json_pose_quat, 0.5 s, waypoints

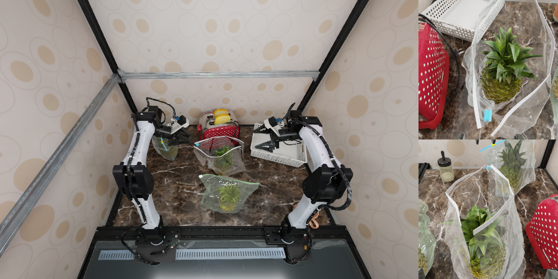R 351 -169 317, 9 93 -35, 100 -8 3, 89. L 370 162 301, 10 -85 -52, -99 -10 -1, 35. Camera -126 65 886, 64 -1 -77, -1 -100 0
{"right": {"position": [0.351, -0.169, 0.317], "rotation": [0.377, -0.600, -0.562, -0.426], "gripper": 0.089}, "left": {"position": [0.370, 0.162, 0.301], "rotation": [0.322, 0.647, -0.586, 0.367], "gripper": 0.035}}

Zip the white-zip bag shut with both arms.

{"right": {"position": [0.351, -0.166, 0.322], "rotation": [0.402, -0.590, -0.554, -0.428], "gripper": 0.090}, "left": {"position": [0.376, 0.163, 0.300], "rotation": [0.333, 0.644, -0.580, 0.371]}}
